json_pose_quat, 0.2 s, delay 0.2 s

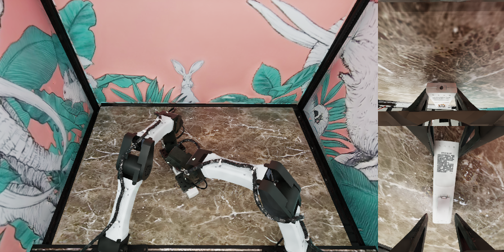R 259 64 59, 20 11 -97, 54 -84 1, 49. L 364 120 17, -33 -17 -93, 51 -86 -3, 48. Camera -109 61 881, 63 0 -78, 1 -100 0
{"right": {"position": [0.259, 0.064, 0.059], "rotation": [0.027, -0.952, -0.283, -0.111], "gripper": 0.049}, "left": {"position": [0.364, 0.120, 0.017], "rotation": [0.036, 0.947, 0.261, -0.185], "gripper": 0.048}}

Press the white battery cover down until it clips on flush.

{"right": {"position": [0.268, 0.071, 0.049], "rotation": [0.030, -0.956, -0.269, -0.118], "gripper": 0.048}, "left": {"position": [0.367, 0.118, 0.010], "rotation": [0.039, 0.946, 0.267, -0.181], "gripper": 0.030}}
